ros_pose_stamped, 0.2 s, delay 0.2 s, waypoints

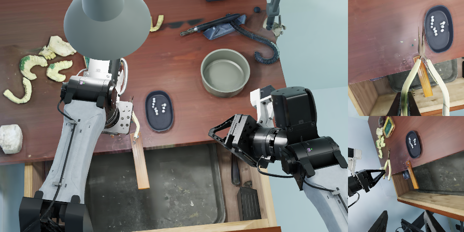R 326 -90 200, 39 64 -66, -28 -60 -75, 51. L 412 130 125, 16 -6 -98, -25 -97 2, 10. Camera 3 42 1119, 38 -4 -92, -11 -99 0
right_pose: {position: {x: 0.3259, y: -0.0899, z: 0.2003}, orientation: {x: -0.886, y: 0.214, z: -0.126, w: 0.391}}
right_gripper: {position: 0.0513}
left_pose: {position: {x: 0.4122, y: 0.1300, z: 0.1253}, orientation: {x: 0.988, y: -0.124, z: 0.085, w: 0.018}}
left_gripper: {position: 0.0102}

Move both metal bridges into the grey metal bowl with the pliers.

right_pose: {position: {x: 0.3524, y: -0.0325, z: 0.1803}, orientation: {x: -0.833, y: 0.242, z: -0.105, w: 0.486}}
right_gripper: {position: 0.0419}
left_pose: {position: {x: 0.4067, y: 0.1372, z: 0.1442}, orientation: {x: 0.989, y: -0.104, z: 0.102, w: 0.003}}
left_gripper: {position: 0.0000}
